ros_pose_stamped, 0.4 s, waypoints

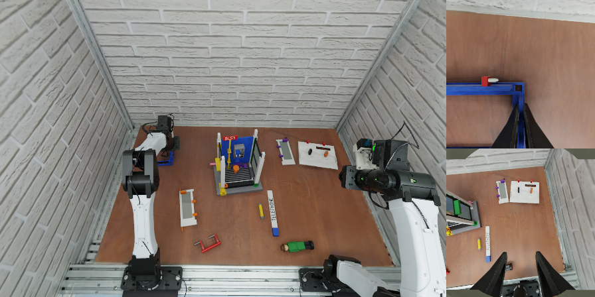R 249 -338 292, 56 -7 -83, -12 -99 1, 44. L 576 327 31, 49 4 -87, 9 -100 0, 6. Camera -121 68 897, 62 0 -78, 1 -100 1
right_pose: {position: {x: 0.2487, y: -0.3384, z: 0.2920}, orientation: {x: 0.954, y: -0.056, z: 0.295, w: 0.021}}
right_gripper: {position: 0.0440}
left_pose: {position: {x: 0.5759, y: 0.3268, z: 0.0308}, orientation: {x: -0.966, y: -0.044, z: -0.255, w: 0.012}}
left_gripper: {position: 0.0059}

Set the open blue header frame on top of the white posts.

right_pose: {position: {x: 0.2650, y: -0.3097, z: 0.3085}, orientation: {x: 0.927, y: 0.107, z: 0.354, w: 0.059}}
right_gripper: {position: 0.0281}
left_pose: {position: {x: 0.5689, y: 0.3225, z: 0.0676}, orientation: {x: -0.969, y: -0.050, z: -0.244, w: 0.008}}
left_gripper: {position: 0.0000}
